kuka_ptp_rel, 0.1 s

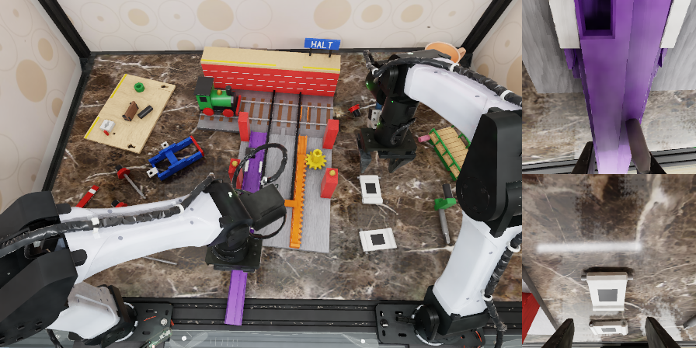R joints 11 118 92 -79 -2 12, 320 -239 66, -29 0 -96, -2 -100 0, 61. L joints -58 97 56 -53 11 -53, 108 70 29, -21 -2 -98, -8 -100 4, 34. Camera -3 5 702, 43 3 -90, 1 -100 -3

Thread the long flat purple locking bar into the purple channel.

R: GRIP(62.3)
L: PTP_REL {A1 0.57, A2 0.24, A3 0.32, A4 -0.02, A5 -0.01, A6 0.68}
L: GRIP(30.4)
